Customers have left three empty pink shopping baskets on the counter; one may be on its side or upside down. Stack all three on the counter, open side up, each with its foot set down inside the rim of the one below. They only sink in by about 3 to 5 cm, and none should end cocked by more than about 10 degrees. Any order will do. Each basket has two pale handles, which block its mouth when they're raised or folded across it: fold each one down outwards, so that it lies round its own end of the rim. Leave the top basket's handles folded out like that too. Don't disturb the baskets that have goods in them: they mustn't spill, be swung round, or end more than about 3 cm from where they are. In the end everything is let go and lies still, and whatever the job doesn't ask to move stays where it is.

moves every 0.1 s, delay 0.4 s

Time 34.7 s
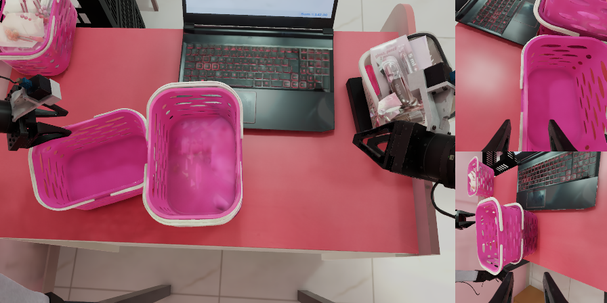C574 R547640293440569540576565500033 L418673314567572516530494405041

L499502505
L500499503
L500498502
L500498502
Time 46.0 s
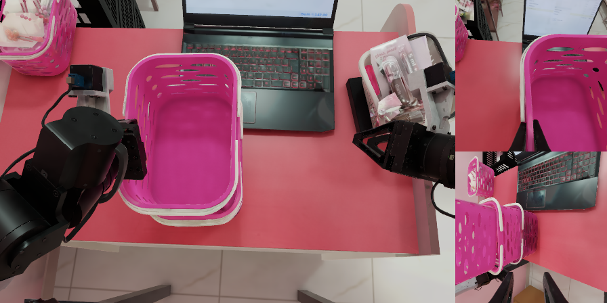C574 R547640293440569540576565500033 L462633298512568572599490493008

L496508500502498502493
L495509500502498502493
L495509500501498502493
L496509500501498502493
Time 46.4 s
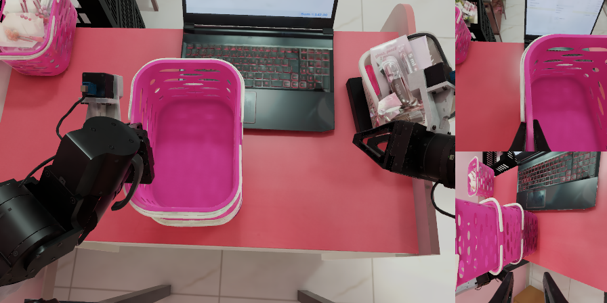C574 R547640293440569540576565500033 L462637298510568573599493493008

L496510500501498502493
L496511500
L496513500500498502493
L497515500500498503493
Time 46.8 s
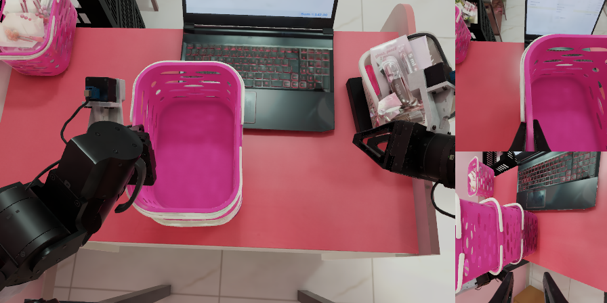C574 R547640293440569540576565500033 L463638298510567573599493493008

L497517500499498503493
L497520501499498503493
L498522501498498504493
L500500500500500500493
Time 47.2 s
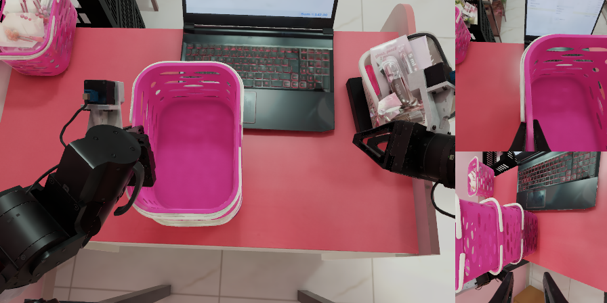C574 R547640293440569540576565500033 L462639298511566575599492493008

hold
hold
hold
hold
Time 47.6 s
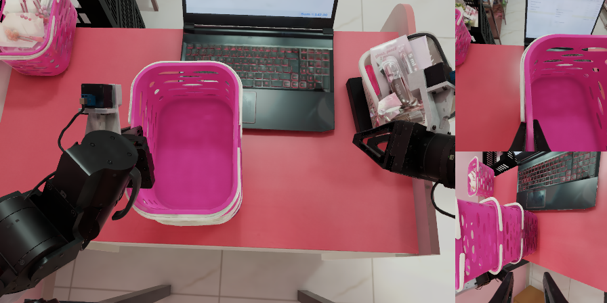C574 R547640293440569540576565500033 L462639298511564576599491493008

hold
hold
hold
hold
hold
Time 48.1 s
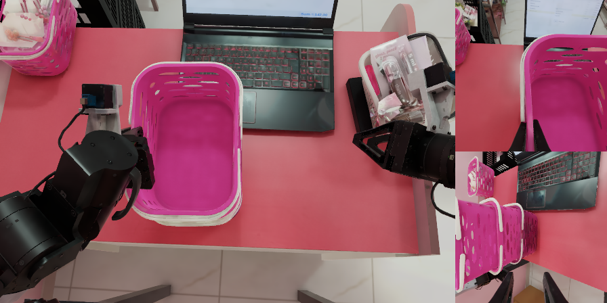C574 R547640293440569540576565500033 L462639297511565576599491493008

L500501501501500499527
L500501501501500500527
L500501500501500500520
L498504498
L496506497
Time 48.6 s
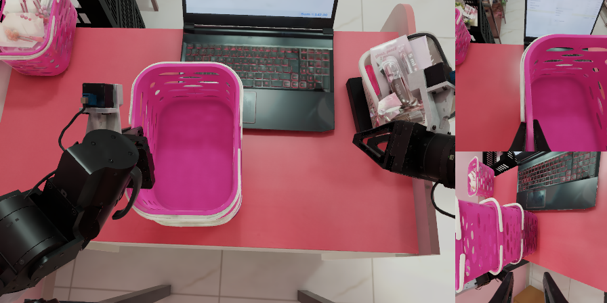C574 R547640293440569540576565500033 L462639298511564576599491493013

L496506497
L494493483
L492479468
L490467456
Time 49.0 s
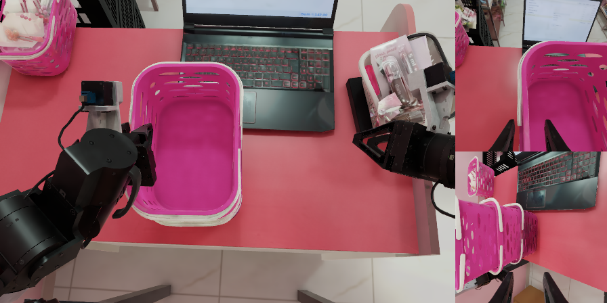C574 R547640293440569540576565500033 L463638298512563577599490492033

L487458452
L484473467498497502500
L484493481497496504500
L487509493496496506500
L492511497496497506500
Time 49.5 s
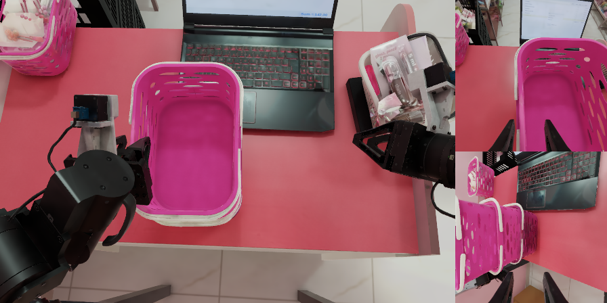C574 R547640293440569540576565500033 L464628288516561577599488489033

L494508498497498505500
L496507499498499504500
L498505500499499503500
L500504501
